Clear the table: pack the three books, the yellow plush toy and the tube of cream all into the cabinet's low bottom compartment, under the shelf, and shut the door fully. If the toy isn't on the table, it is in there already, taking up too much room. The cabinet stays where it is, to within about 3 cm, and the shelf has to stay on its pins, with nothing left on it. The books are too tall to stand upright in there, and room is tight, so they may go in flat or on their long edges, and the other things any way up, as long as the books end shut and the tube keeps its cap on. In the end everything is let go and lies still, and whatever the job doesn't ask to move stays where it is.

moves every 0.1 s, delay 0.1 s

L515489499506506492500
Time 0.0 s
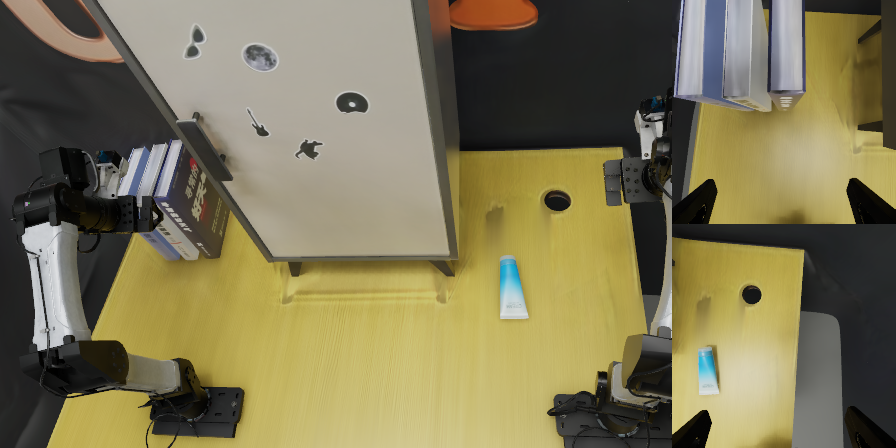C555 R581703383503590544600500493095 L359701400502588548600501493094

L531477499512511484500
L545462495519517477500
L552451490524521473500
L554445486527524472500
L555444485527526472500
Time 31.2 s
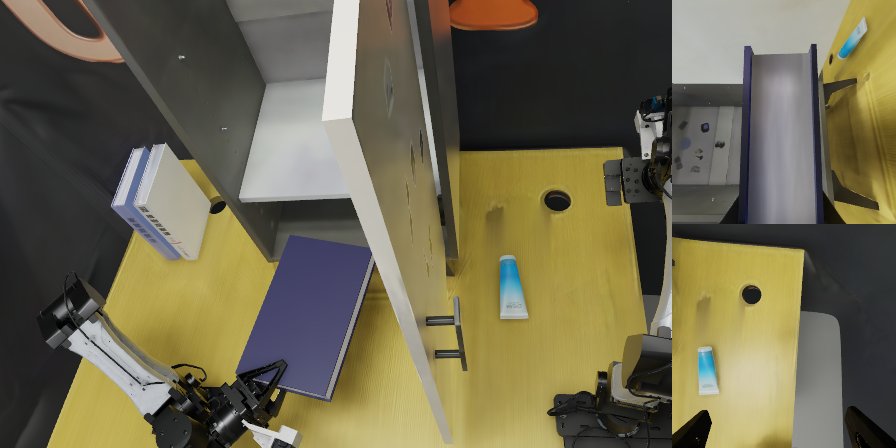C555 R581703383503590544600500493095 L434717326575499567502600500037

L504505496502504502490
L503505496502504502490
L503505496502503502490
L502505497502503502490
L501505498
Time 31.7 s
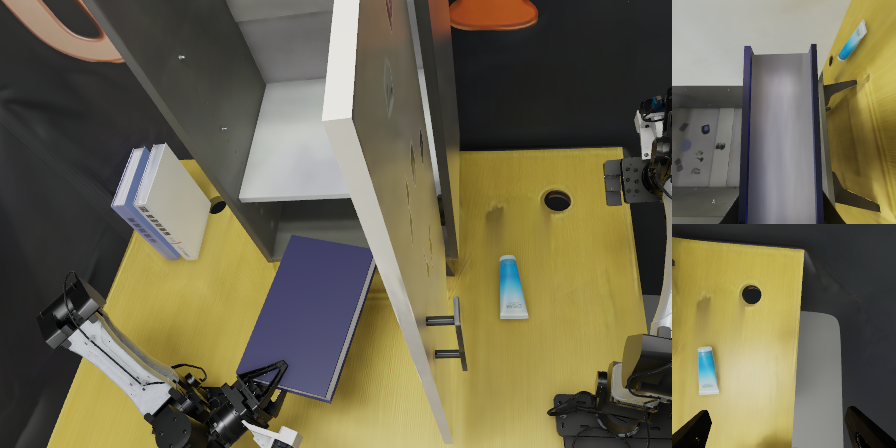C555 R581703383503590544600500493095 L435717325576499565501600500037

L501504499
L500504500
L499503501
L499502501
L499501502
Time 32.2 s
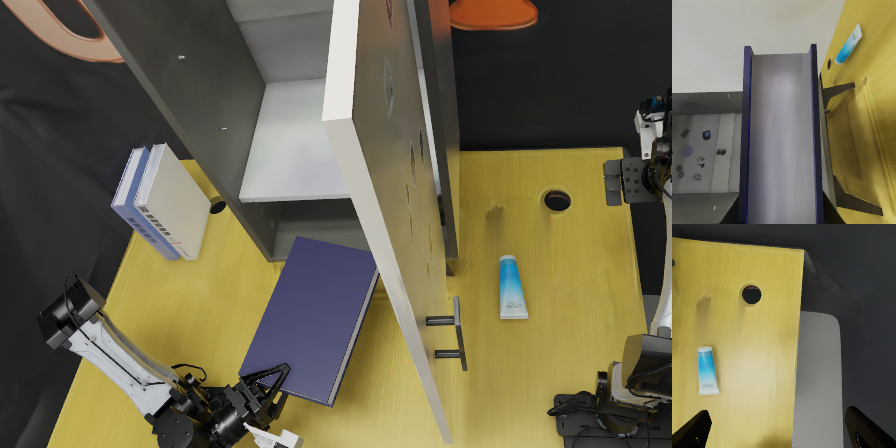C555 R581703383503590544600500493095 L435718324577499563499600502037

L499500501
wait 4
L504492508501501498490
L508486515502502496490
L510481532504500494490
L510477542505499491490
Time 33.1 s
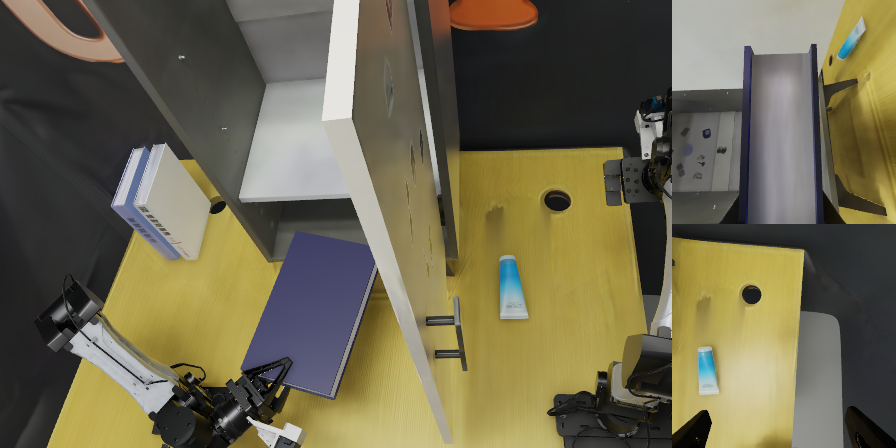C555 R581703383503590544600500493095 L436718330575498566499600504037

L508477548504498489490
L507479549503499488490
L507485547501501487490
L508489545500503487490
L509491541497505485490
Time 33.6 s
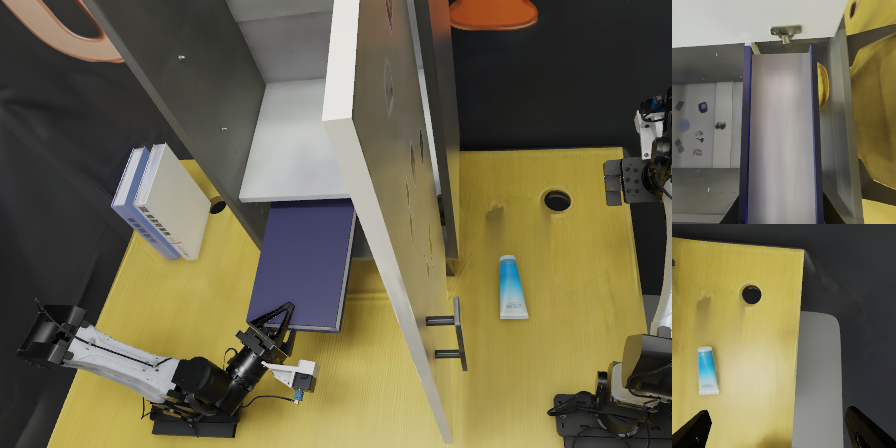C555 R581703383503590544600500493095 L435719357562493579500600508037

L510489539496507483490
L511487534497509481490
L511485532499510480490
L512488526502510483490
L512486523504509483490
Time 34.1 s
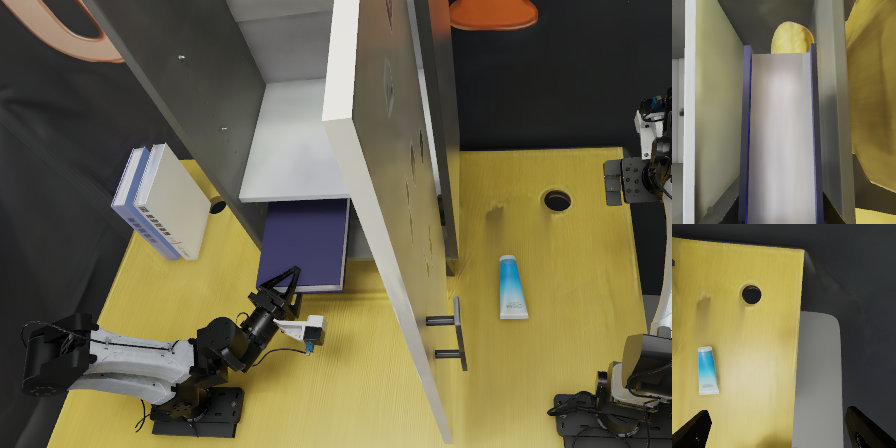C555 R581703383503590544600500493095 L435731377557502582496600500037

L511484518505507483490
L509480515507505482490
L506495511504503490490
L503510509501501497490
L501507505500501498532
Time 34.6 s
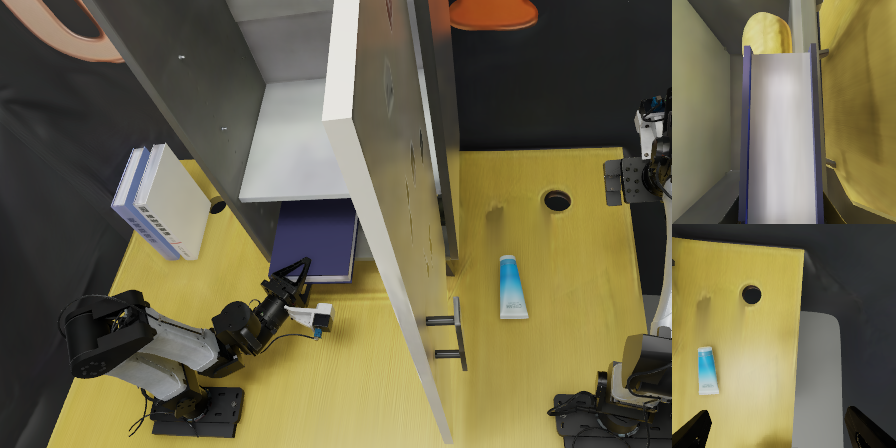C555 R581703383503590544600500493095 L437738384559501581498600500037

L501505503500501499532
L500503501500501500528
L501505499
L502508498498502502500
L502510498497502503500
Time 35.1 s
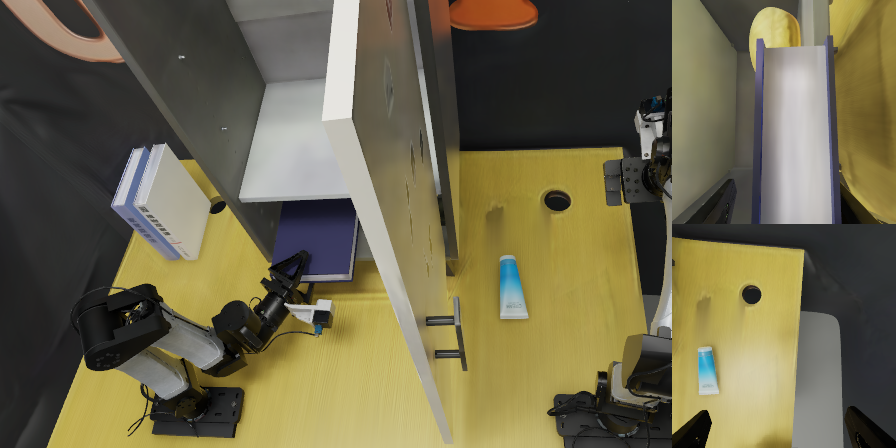C555 R581703383503590544600500493095 L436736385559498581501600502067

L501510499497501503500
L500510499497501503500
L500509500497500502500
L500507500
L499505500
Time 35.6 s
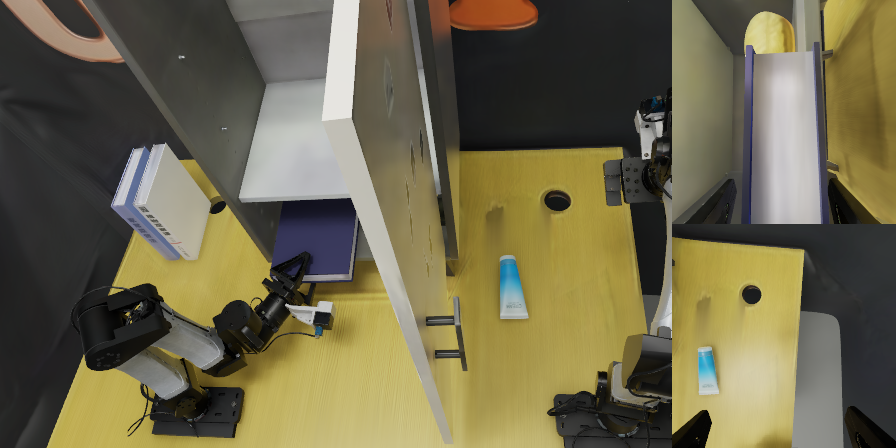C555 R581703383503590544600500493095 L437738385560500580499600500067

L499502500
hold
hold
hold
L492502493500492501500
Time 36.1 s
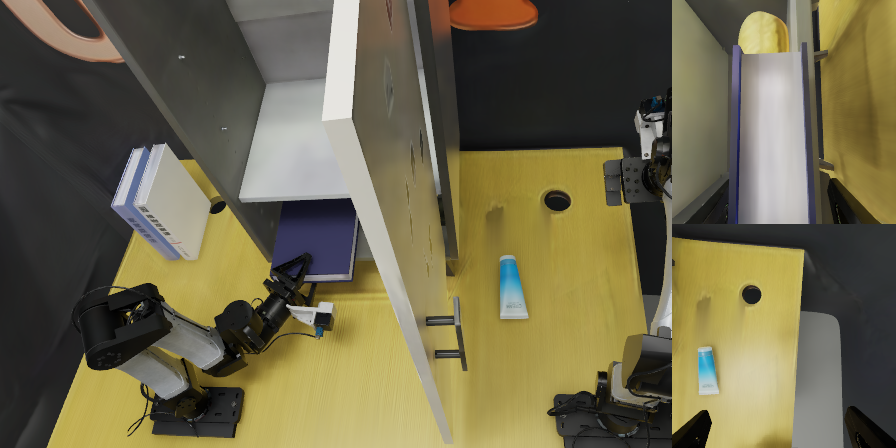C555 R581703383503590544600500493095 L437739385560502580499600499067

L484505487499485503500
L483507476498483505500
L482506471498481506500
L484497478498483506500
L487492487498485507500
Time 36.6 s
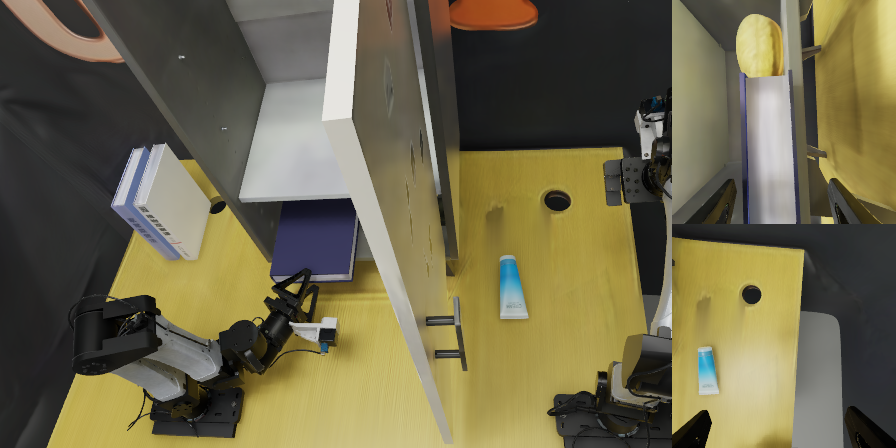C555 R581703383503590544600500493095 L436740374552506585494600497067

L494480498497489504500
L501476500497493504500
L507480508498498503500
L510485516499501501500
L509493526
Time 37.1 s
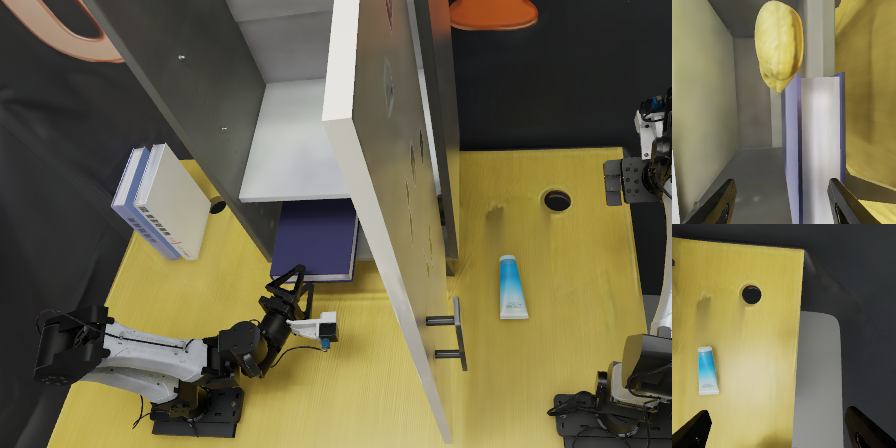C555 R581703383503590544600500493095 L437730376545506589497600494067

L510494533501503500500
L510495538
L509496540502501501500
L505497540501499502500
L501499542501496502500
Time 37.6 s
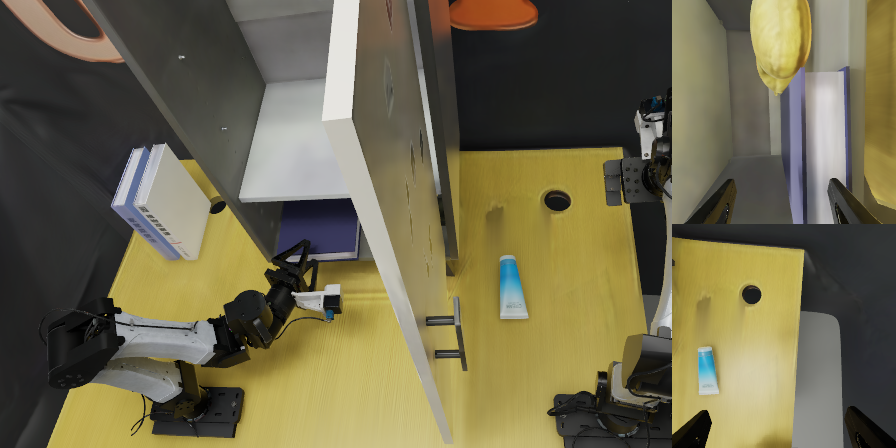C555 R581703383503590544600500493095 L439730390545508589497600492067

L500498529501496502500
L500498517501497502500
L500497506
L499497505
L499497505
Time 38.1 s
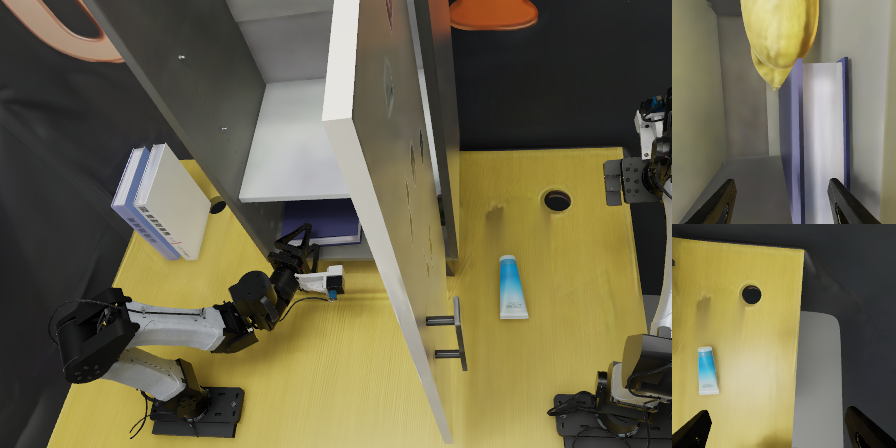C555 R581703383503590544600500493095 L439730396543509590497600492067

L499497505
L499497505
L499497504
L499498503
L499498502
L499498501
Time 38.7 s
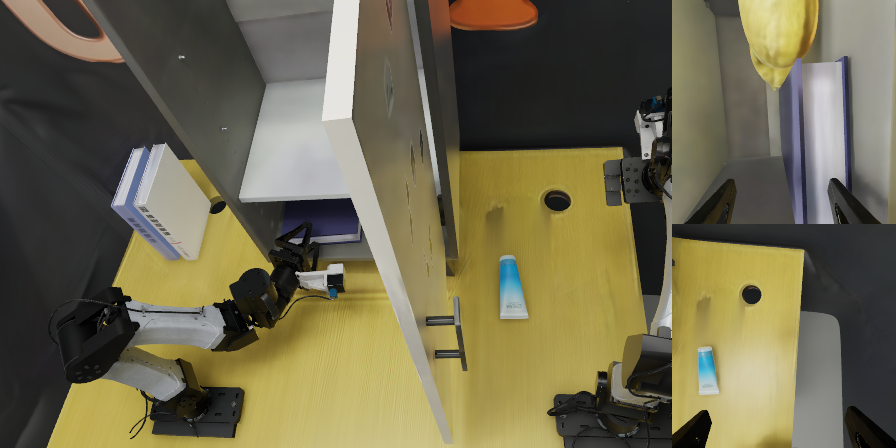C555 R581703383503590544600500493095 L439730397543509590495600492067

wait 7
L492501487499497500500
L484504473497494502500
L475502464494493499500
L470503459490496497500
L463506467487496495500
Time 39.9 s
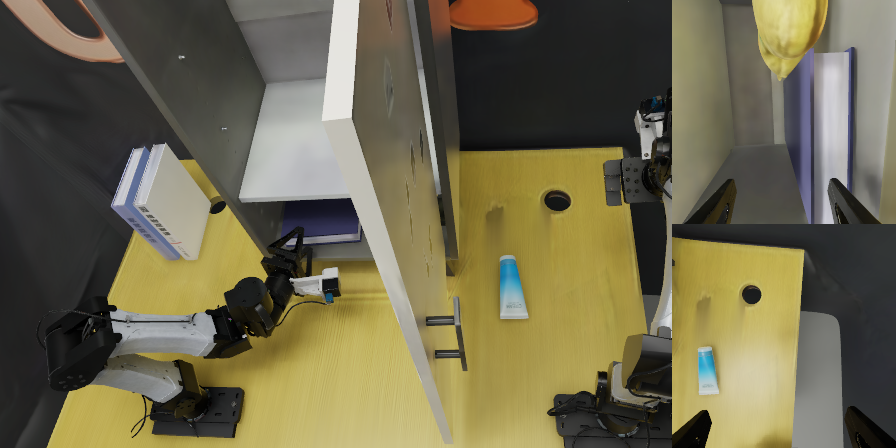C555 R581703383503590544600500493095 L434725390537508593500600491067

L460510473484496494500
L458515478482497493500
L458519481479498492500
L457518487477497490500
L457515492474496488500
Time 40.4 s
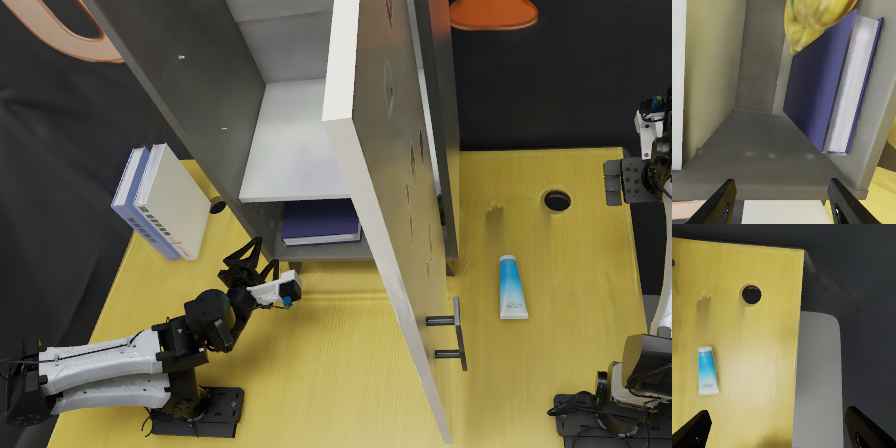C555 R581703383503590544600500493095 L416718383531514594522595478067

L455509500472493485500
L456507502470492482500
L458508505469491481488
L462511506468491480488
L466511509468490479487
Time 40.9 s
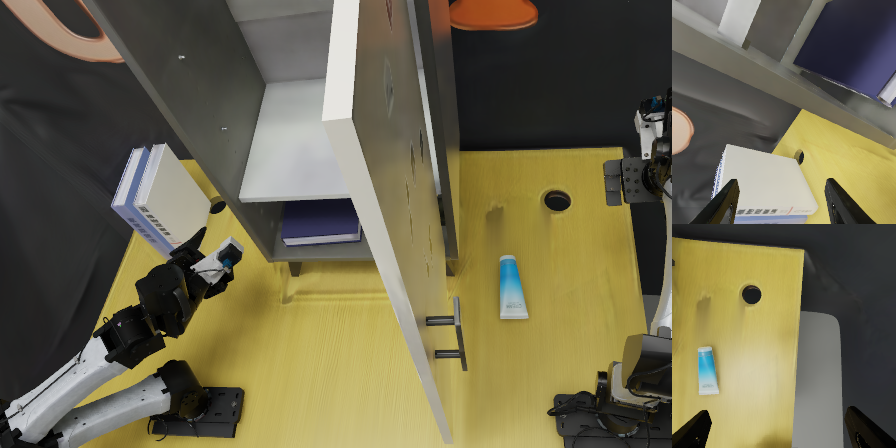C555 R581703383503590544600500493095 L392710390513530594554578467056

L471510512469490477494
L476510517469489476500
L478509520469489475500
L480508524470489474500
L481507526472488474500
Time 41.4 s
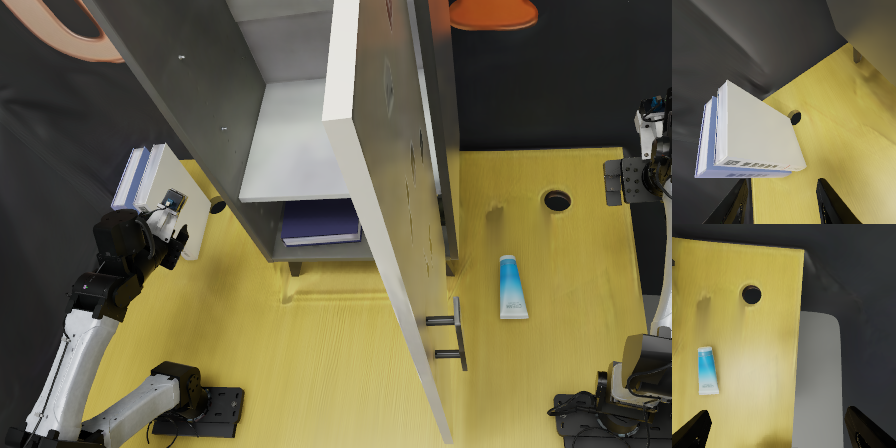C555 R581703383503590544600500493095 L370705404496556583581550470051

L483509526473489474500
L484510526475489474500
L486509523478489474500
L488509522480490475500
L492511519482491477500
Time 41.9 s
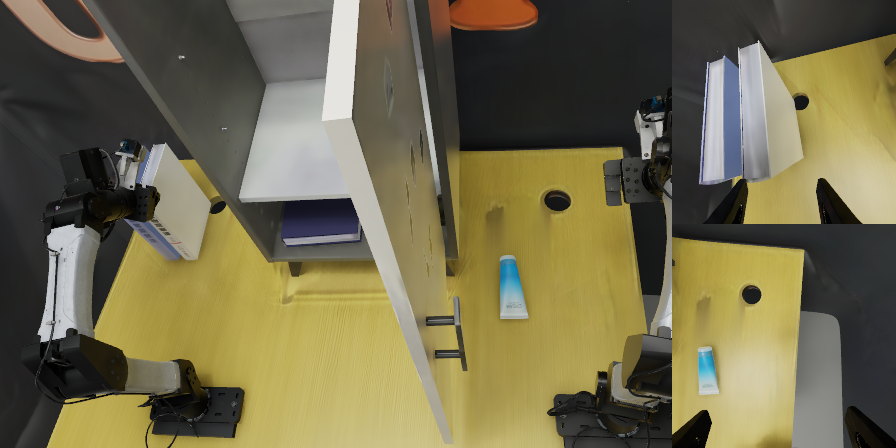C555 R581703383503590544600500493095 L354705421494576565596522483051

L494512517483492478500
L497511514487495482500
L499509514491496486500
L507509504493499489500
L514508498495502491500
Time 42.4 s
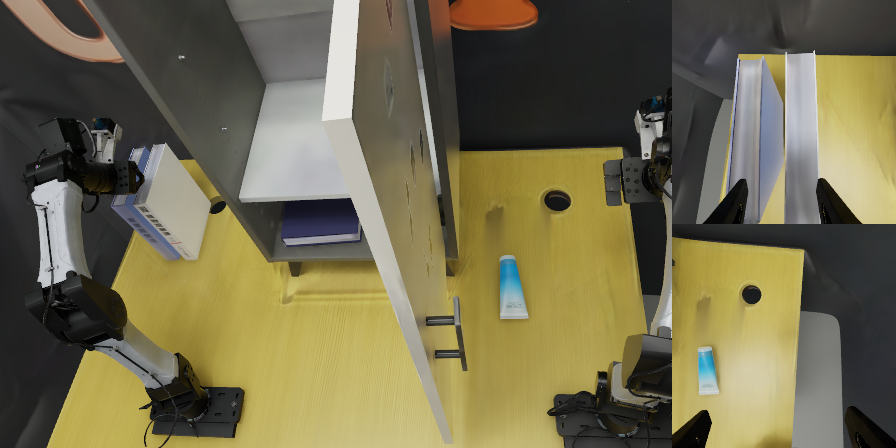C555 R581703383503590544600500493095 L344706432497582557600508494051

L517507493495503492500
L517506493496504492500
L517506494496503493500
L517507494496503493500
L515506495497503494500
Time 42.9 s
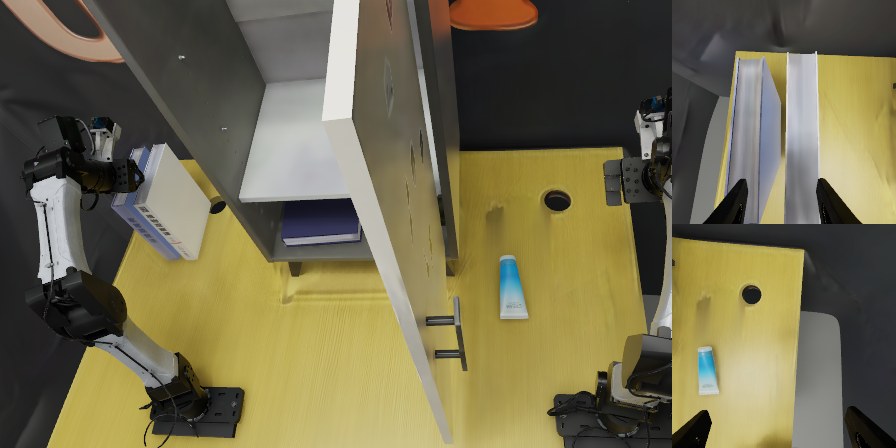C555 R581703383503590544600500493095 L345707431500584555600504494051

L511505497497503496500
L508504498498502497500
L505503499
L503502500
hold
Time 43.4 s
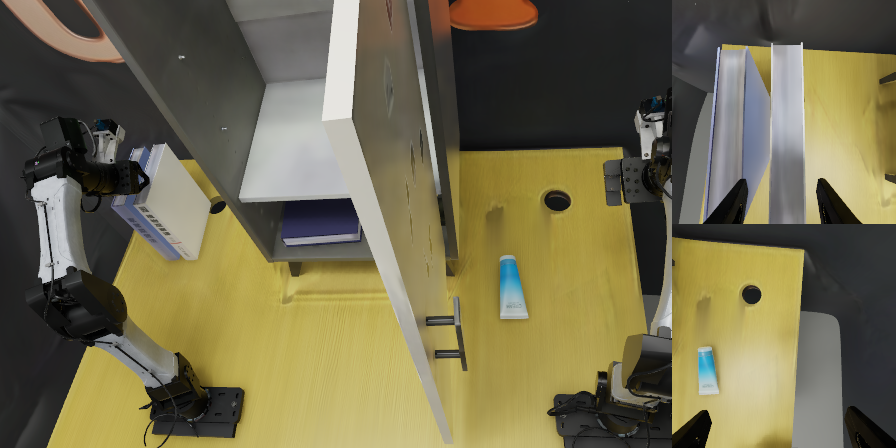C555 R581703383503590544600500493095 L348707430505585553600499492051

hold
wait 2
L500508510502499501500
L501515520504499502500
L502521523504499502500
L500521524504499502500
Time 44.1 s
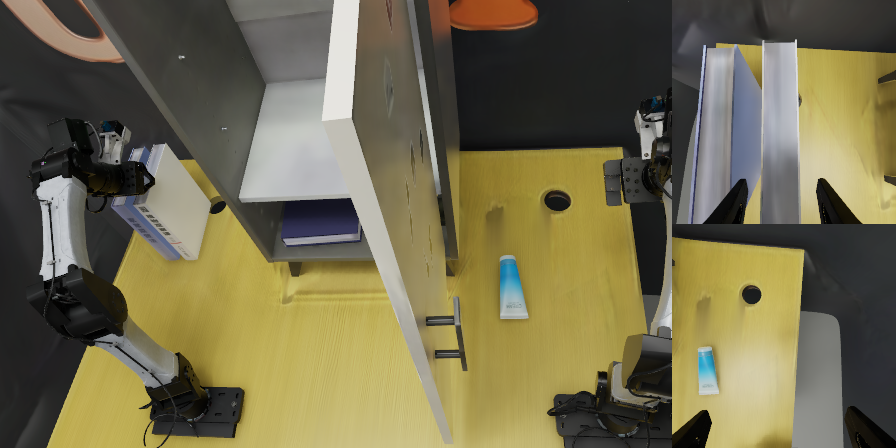C555 R581703383503590544600500493095 L350713432506585553600498491051

L497518523504498503493
L495517522504498503493
L496518518502498502494
L497521513500499502500
L498514509
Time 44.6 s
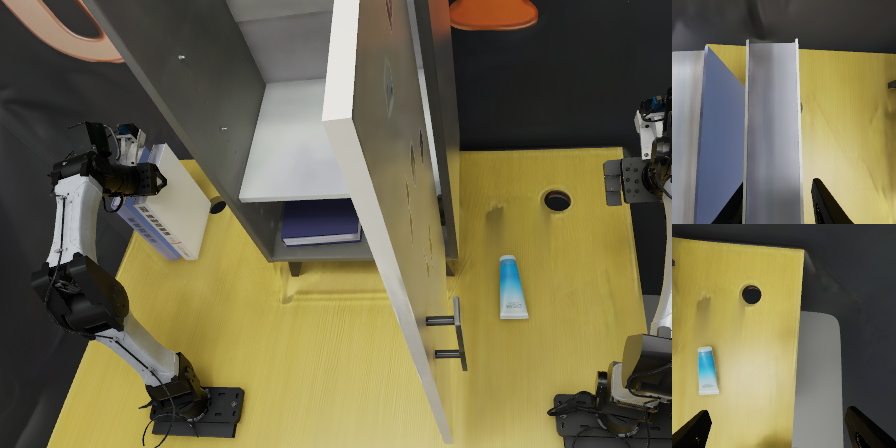C555 R581703383503590544600500493095 L350722438506585552600498491043

L497507506
L497501505
L496500504502499502500
L496500504502499502460
L496500504502499502460
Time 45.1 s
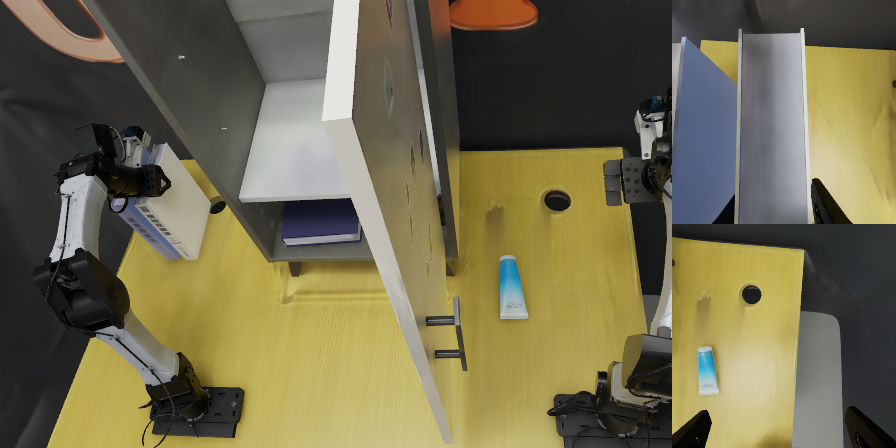C555 R581703383503590544600500493095 L350723439505585552600499492031

L498501503501500501470
L498500503501500501470
L498500502501500501470
L498500502
L498500502
L498500502
L498500502
L498500502
L498500502
L498500502
L499500502
L499500502
L499500502
L499500502
L499500502
L499500502
L503487492498500501490
L508474482495501501490
L517461467496507503490
L524450452498512505490
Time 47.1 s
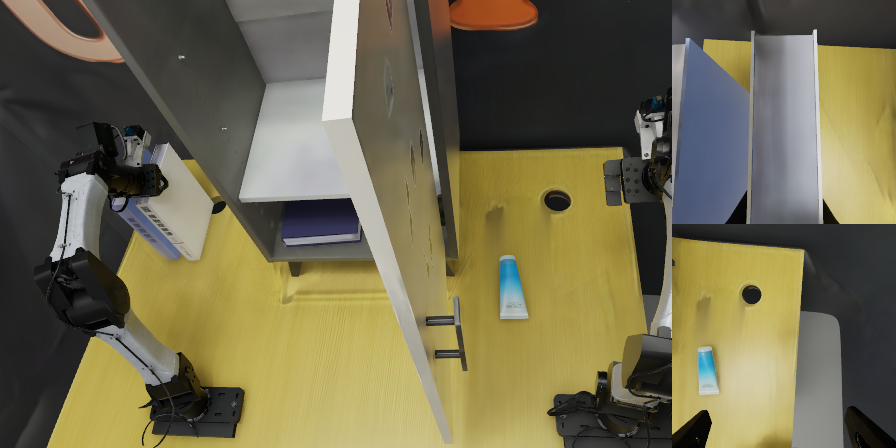C555 R581703383503590544600500493095 L351723437504587548600500491031

L531447435501519506490
L535443422504523508490
L536446414507527509490
L536454411508529509490
L535466411506530509490
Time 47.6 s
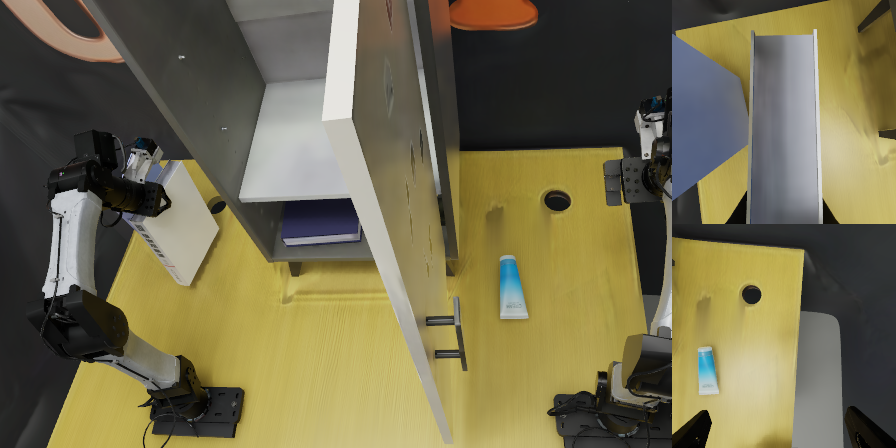C555 R581703383503590544600500493095 L364712412508589544593509465031

L534474412505530509490
L534479417505529508490
L534481421505528508490
L535482430506527506490
L536483439506526504490
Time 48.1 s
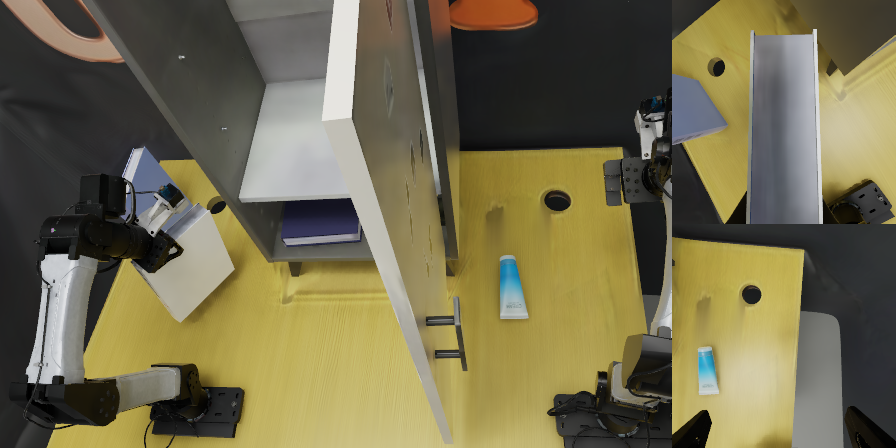C555 R581703383503590544600500493095 L381708381517590540570518431031

L537484452508523502490
L538484462509520499490
L538483470512517496490
L537481476514514493490
L535478480518512490490
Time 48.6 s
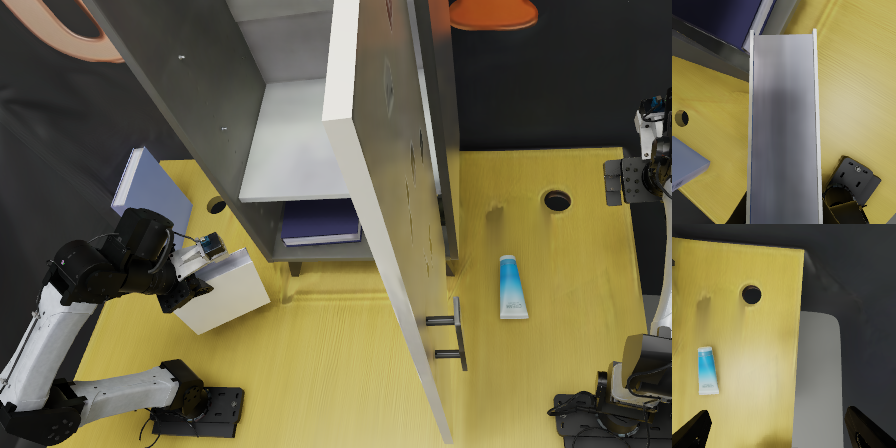C555 R581703383503590544600500493095 L400708362529590533534523409031

L536475483521511487490
L534473485524509483490
L533471487526508479490
L532469488528506476490
L532466489530505473490
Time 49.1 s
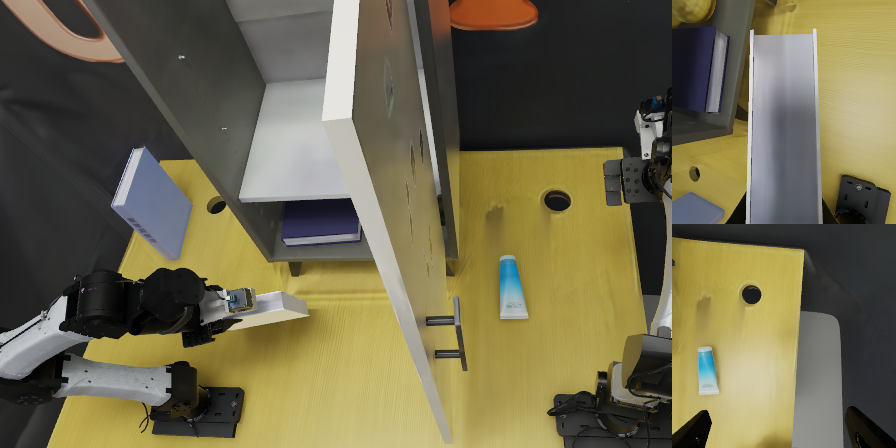C555 R581703383503590544600500493095 L415710347545581538506540409031

L532464488533505470490
L532462488535504467490
L529461490537501466490
L527459492538499465490
L522457496537495466490
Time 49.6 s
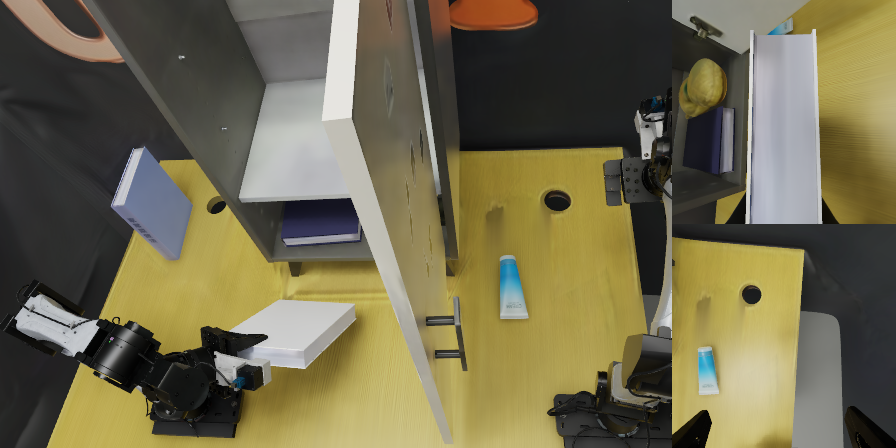C555 R581703383503590544600500493095 L427715332569555547491571430031

L518456499537492469490
L512454504535489473490
L508454508533487477490
L502454513530485482490
L499455515528484486490
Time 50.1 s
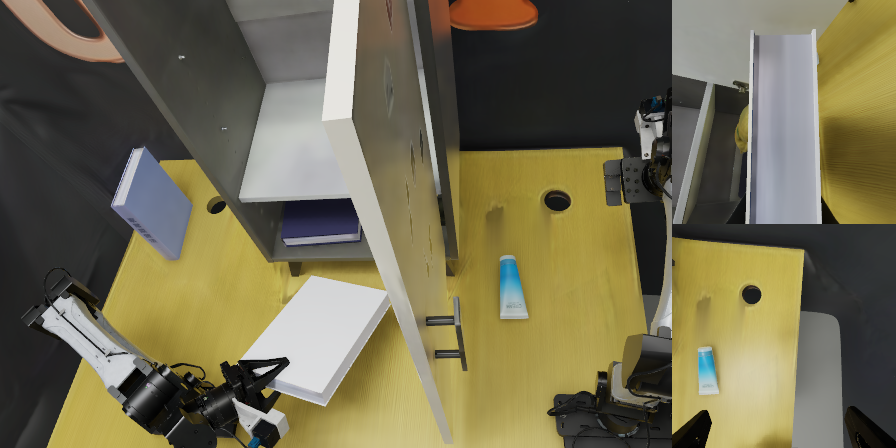C555 R581703383503590544600500493095 L435718325581523554498593464031

L496456517524484490490
L493459517521484493490
L492462517517484495490
L491466517514485497490
L491472516510487498490
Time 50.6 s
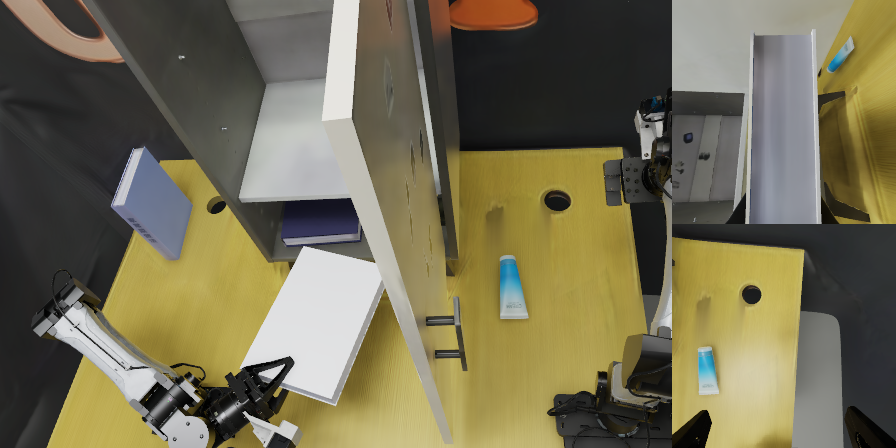C555 R581703383503590544600500493095 L437716326578505562498600495031

L492476515506489499490
L493478513502491497490
L494480511500492496490
L495481509498494496490
L496481507497495496490
